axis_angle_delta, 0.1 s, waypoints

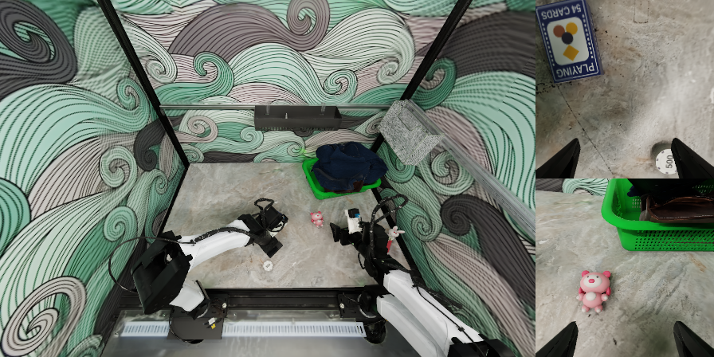R 280 -260 103, 85 19 -49, 21 -98 0, 84. L 217 52 73, 21 -24 -95, -77 -63 -1, 82. Camera -58 59 799, 65 0 -76, 0 -100 0

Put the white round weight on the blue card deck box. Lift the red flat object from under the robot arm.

right position: -1.5 -2.1 -1.0; rotation: -0.13 0.95 0.27 2.1; gripper: 8.5
left position: -3.3 1.0 0.5; rotation: 0.27 0.62 -0.74 2.3; gripper: 7.8
